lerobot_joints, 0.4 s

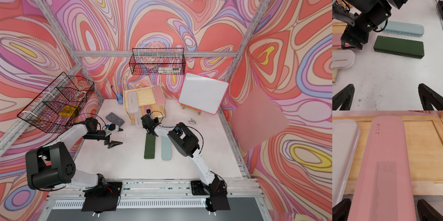R joints 46 135 90 4 24 21, 466 73 32, 77 21 -60, 25 -97 -2, 82. L joints 16 90 57 -62 57 96, 273 234 139, 18 -82 -54, -98 -21 0, 92. Camera -50 -58 795, 63 -1 -77, -1 -100 0
{"right_j1.pos": 45.6, "right_j2.pos": 135.3, "right_j3.pos": 90.5, "right_j4.pos": 3.5, "right_j5.pos": 23.6, "right_j6.pos": 20.8, "right_grip.pos": 88, "left_j1.pos": 15.7, "left_j2.pos": 89.7, "left_j3.pos": 57.0, "left_j4.pos": -62.0, "left_j5.pos": 57.2, "left_j6.pos": 96.3, "left_grip.pos": 99}

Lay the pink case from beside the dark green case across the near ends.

{"right_j1.pos": 45.6, "right_j2.pos": 135.3, "right_j3.pos": 90.5, "right_j4.pos": 3.5, "right_j5.pos": 23.6, "right_j6.pos": 20.7, "right_grip.pos": 30, "left_j1.pos": 15.7, "left_j2.pos": 89.7, "left_j3.pos": 57.0, "left_j4.pos": -62.0, "left_j5.pos": 57.2, "left_j6.pos": 96.3, "left_grip.pos": 100}
